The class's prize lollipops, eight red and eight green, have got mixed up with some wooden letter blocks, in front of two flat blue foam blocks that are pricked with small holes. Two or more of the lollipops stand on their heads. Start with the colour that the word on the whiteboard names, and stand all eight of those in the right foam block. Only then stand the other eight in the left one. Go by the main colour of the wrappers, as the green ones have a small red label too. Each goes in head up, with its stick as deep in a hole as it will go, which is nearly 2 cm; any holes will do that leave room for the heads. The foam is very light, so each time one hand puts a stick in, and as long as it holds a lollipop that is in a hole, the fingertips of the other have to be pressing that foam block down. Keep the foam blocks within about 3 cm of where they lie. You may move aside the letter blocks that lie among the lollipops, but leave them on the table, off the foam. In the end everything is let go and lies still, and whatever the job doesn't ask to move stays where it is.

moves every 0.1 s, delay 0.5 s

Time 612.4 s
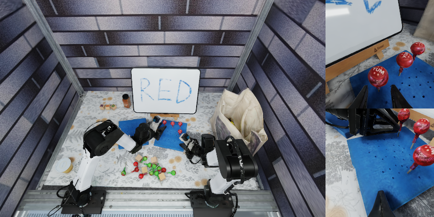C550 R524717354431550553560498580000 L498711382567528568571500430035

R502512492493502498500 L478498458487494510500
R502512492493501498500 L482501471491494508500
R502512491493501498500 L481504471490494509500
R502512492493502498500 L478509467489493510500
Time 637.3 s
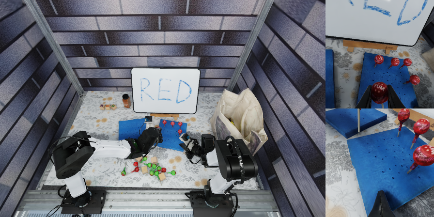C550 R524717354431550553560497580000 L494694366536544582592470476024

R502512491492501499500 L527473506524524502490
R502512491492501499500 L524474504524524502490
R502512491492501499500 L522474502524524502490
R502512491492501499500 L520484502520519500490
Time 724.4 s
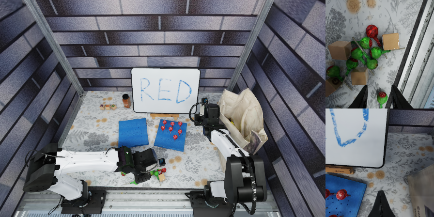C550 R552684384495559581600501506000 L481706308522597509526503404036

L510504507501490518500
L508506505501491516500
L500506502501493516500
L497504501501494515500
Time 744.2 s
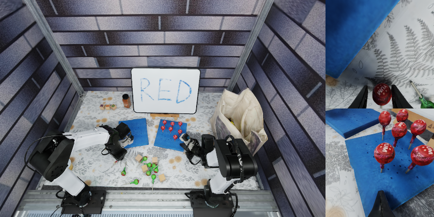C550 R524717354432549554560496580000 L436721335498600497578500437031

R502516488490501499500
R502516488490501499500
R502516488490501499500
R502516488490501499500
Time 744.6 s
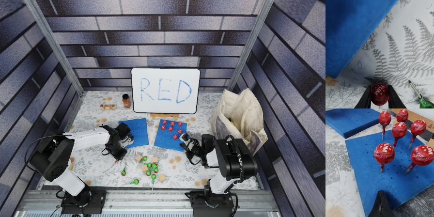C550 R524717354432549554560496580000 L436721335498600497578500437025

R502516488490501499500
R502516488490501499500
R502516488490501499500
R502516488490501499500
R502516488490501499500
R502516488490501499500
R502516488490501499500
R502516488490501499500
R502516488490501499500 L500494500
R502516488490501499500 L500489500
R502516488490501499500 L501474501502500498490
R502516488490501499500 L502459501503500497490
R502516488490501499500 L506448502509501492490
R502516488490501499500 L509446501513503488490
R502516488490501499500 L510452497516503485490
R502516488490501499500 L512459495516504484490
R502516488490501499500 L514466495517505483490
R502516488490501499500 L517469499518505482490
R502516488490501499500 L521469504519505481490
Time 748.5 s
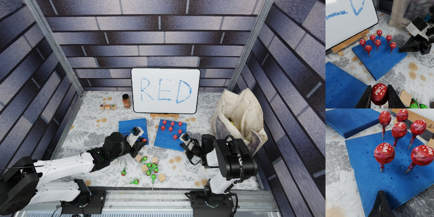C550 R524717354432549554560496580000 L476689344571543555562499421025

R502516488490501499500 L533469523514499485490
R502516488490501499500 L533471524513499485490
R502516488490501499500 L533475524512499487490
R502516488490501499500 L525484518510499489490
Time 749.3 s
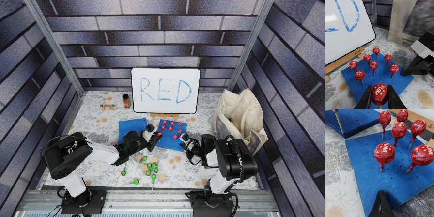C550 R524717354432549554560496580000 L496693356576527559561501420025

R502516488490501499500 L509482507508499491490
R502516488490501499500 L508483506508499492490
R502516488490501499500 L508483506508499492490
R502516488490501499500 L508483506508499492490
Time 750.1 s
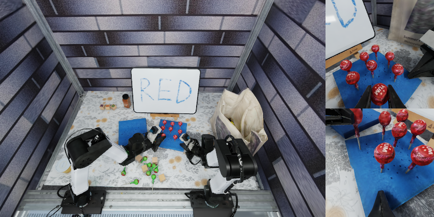C550 R524717354432549554560496580000 L500701359577524559561501421025

R502516488490501499500 L506487504505499495490
R502516488490501499500 L506487504505499495490
R502516488490501499500 L505487504505499496490
R502516488490501499500 L505487504504499496490
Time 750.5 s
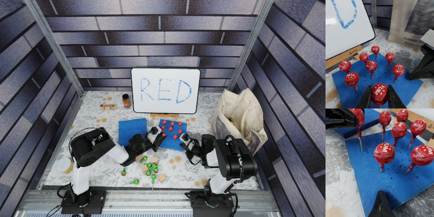C550 R524717354432549554560496580000 L500702360578521560561502421025

R502516488490501499500 L505487504504499496490
R502516488490501499500 L505487504504499496490
R502516488490501499500 L505487503504499496490
R502516488490501499500 L503487503504499497490
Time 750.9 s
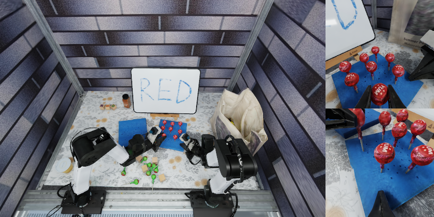C550 R524717354432549554560496580000 L500702360578519560561502421025

R502516488490501499500 L502490502503500497490
R502516488490501499500 L501493502
R502516488490501499500 L500496501
R502516488490501499500
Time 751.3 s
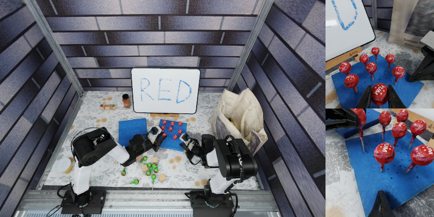C550 R524717354432549554560496580000 L501701360578518560561502421025

R502516488490501499500
R502516488490501499500
R502516488490501499500
R502516488490501499500 L499504499499500502490
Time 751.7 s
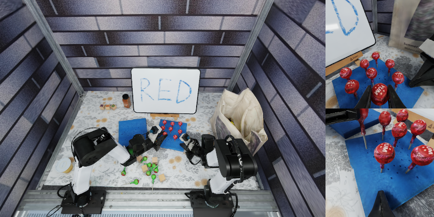C550 R524717354432549554560496580000 L502699360578515561562502421025

R502516488490501499500 L499507499498500503490
R502516488490501499500 L498512498497500504490
R502516488490501499500 L497515498496500506490
R502516488490501499500 L497516498495500506490
R502516488490501499500 L497516498495500506490
R502516488490501499500 L497513498496500505490
R502516488490501499500 L498511498497500504490
R502516488490501499500 L499510499497500503490
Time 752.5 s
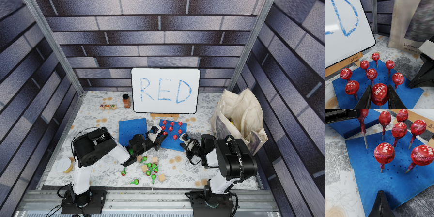C550 R524717354432549554560496580000 L502699361578514561562502421025

R502516488490501499500 L499510499498500503490
R502516488490501499500 L500511500498500503490
R502516488490501499500 L500513501498500503490
R502516488490501499500 L501513502498500503490
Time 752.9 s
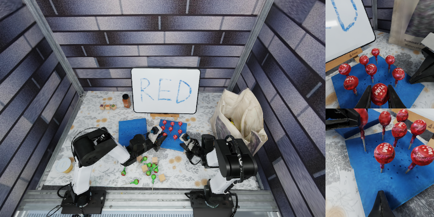C550 R524717354432549554560496580000 L501701360577518561561502421025

R502516488490501499500 L501515501498500503490
R502516488490501499500 L501516499498500503490
R502516488490501499500 L500517498498501503490
R502516488490501499500 L499514498498501503490
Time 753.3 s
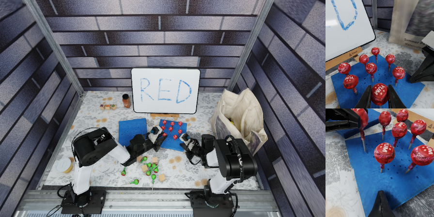C550 R524717354432549554560496580000 L502702360577519561561502421025

R502516488490501498500 L500511498
R502516488490501498500 L499509498
R502516488490501498500 L499509499
R502516488490501498500 L499508499
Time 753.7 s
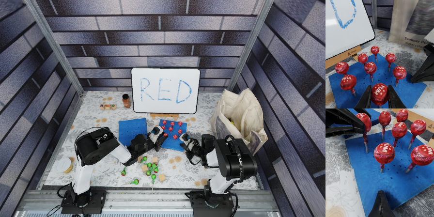C550 R524717354432549554560496580000 L502704361577520560561502421025

R502516488490501498500 L499508499
R502516488490501498500 L499508498
R503516488490501498500 L499507498
R503516489490501498500 L499507499
R502516488490501499500 L499506499
R502516488490501499500 L499506499
R502516488490501499500 L499505499
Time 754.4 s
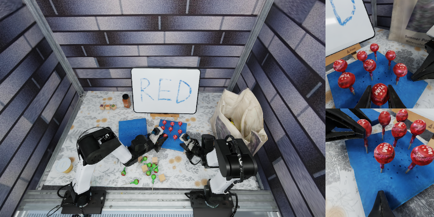C550 R524717354432549554560496580000 L502705361577520560561502421025

R502516488490501499500 L499504499
R502516488490501499500 L499504499
R502516488490501499500 L499504499
R502516488490501499500 L499504499
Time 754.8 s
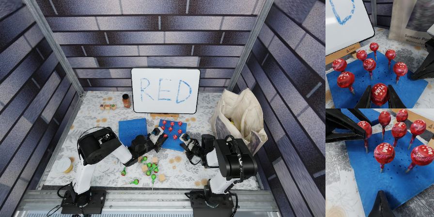C550 R524717354432549554560496580000 L502706361577521560561502421025

R502516488490501499500 L499504499
R502516488490501499500 L499504499
R502516488490501499500 L499504499
R502516488490501499500 L499503499
R502516488490501499500 L499503499
R502516488490501499500 L499503499
R502516488490501499500 L500503498499500501514
R502516488490501499500 L499503499499500501511
R502516488490501499500 L499503499499500501510
R502516488490501499500 L500495501
R502516488490501499500 L502489502503500496500
R502516488490501499500 L502488502504500495500
R502516488490501499500 L498486500504499496500
R502516488490501499500 L495486497503499496500
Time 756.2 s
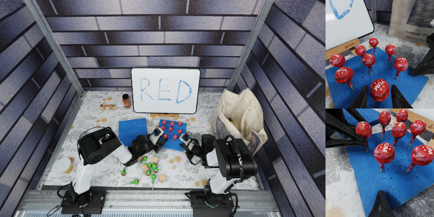C550 R524717354432549554560496580000 L502709360577525559561502420036

R502516488490501499500 L483481492502499497500
R502516488490501499500 L474472488502499497500
R502511489491501499500 L466465490502499498480
R502507490492501499500 L463464496502499498480
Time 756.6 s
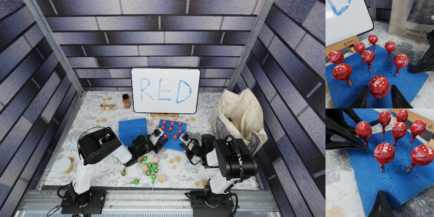C550 R524717354432549554560496580000 L502709360577526559560502420036

R502504491492501499500 L463474500500499500489
R501494493494501499500 L461489499497500504484
R500484496497500499500 L460497498496502506484
R500474501500499500500 L457500498495502507500
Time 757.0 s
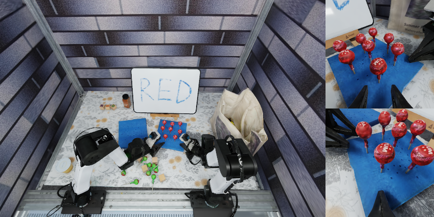C550 R524717354432549554560496580000 L495709355576528558560502420031

R498474505503498501500 L470499497497503505500
R496466512508495500514 L471500495496503506500
R495461513510493499506 L469501494495504506500
R494454515512491498500 L458502496495502507500
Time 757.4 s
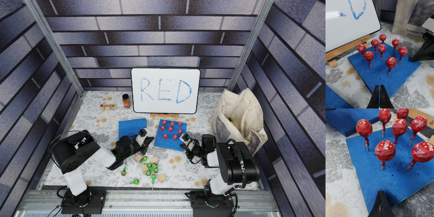C550 R525717352433553552561499579000 L483702355575528560562501422002

R494458514512492499500 L469501496496503506500
R493463510511490498517 L471504492495504506500
R492467506510487497517 L468505491494505507500
R491463506511484496510 L458504492494503508500
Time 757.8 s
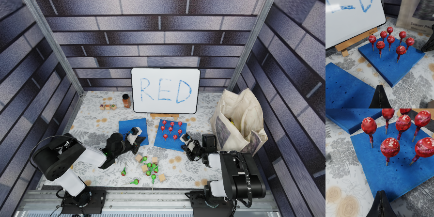C550 R525715350434558548560502580006 L471702355573535559562501422000

R490463508512486498500 L470502492495504506500
R488464505512485497515 L473505489494505506500
R486466502512483496515 L469507489493506506500
R485464504513482496508 L465502493494504506500
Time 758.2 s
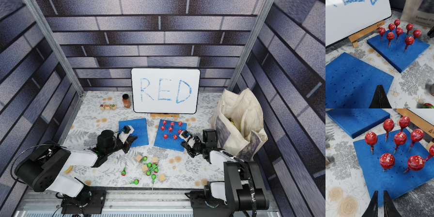C550 R525709351434559546556497583014 L459702356571541558563500422000

R482461503514479494500 L471496495496505505500
R480462500514477493500 L480494494498506504500
R477465497513475491500 L489494494499506502500
R476469496513475489500 L497494495500505501500
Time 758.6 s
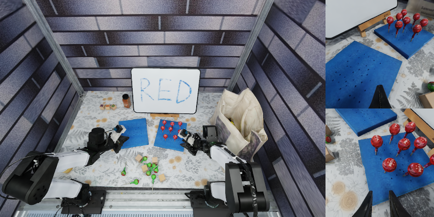C550 R525705351434564540546492589030 L447703356567548556564500423000

R475474494511475488500 L502491497501505500500
R476476494511476488500 L502489501502503500500
R475478493511476489500 L502488503503502500500
R473479493512477489500 L501487503503502499500
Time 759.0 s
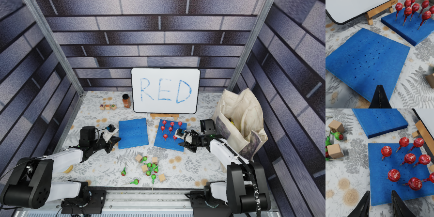C550 R521699350433567531527484595033 L436705355564555553564499423000

R470481492511477489500 L501489503503502499500
R469483493511477489500 L501493501
R468484493511478490500
R466486493512478490500
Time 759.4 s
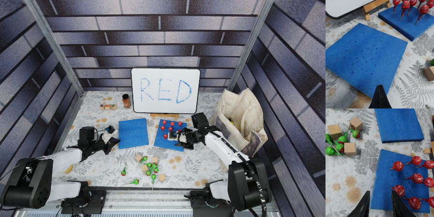C550 R514695347437575517499477597033 L436706353565557550562498421000

R464488491512479490500
R462489492511479491500
R460491492511479491500
R458492492511480492500
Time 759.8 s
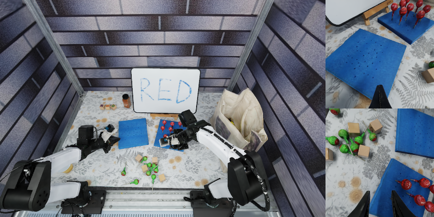C550 R505693342446584506471475592033 L436703354567555550560500420000

R456494490510480492500
R455495489510480493500
R465492495508486497500
R465493494508487497500
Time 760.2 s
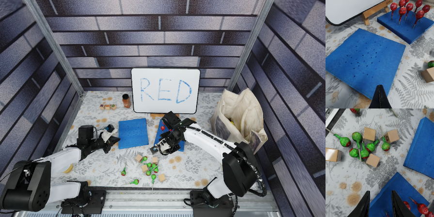C550 R495695336459591499446477581033 L436703354567555550560499420000

R462494492507486496500
R462494493507487498500
R459497489506486498500
R461499488506486497500
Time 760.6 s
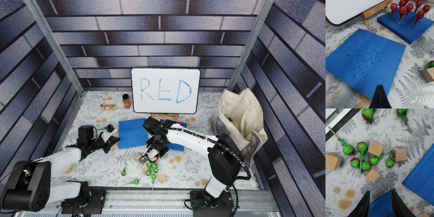C550 R483698330473596496426482565033 L436703354567555550560499420000

R461497490505487498500
R458500487505486497500
R459501486505486496500
R459501486504486497500
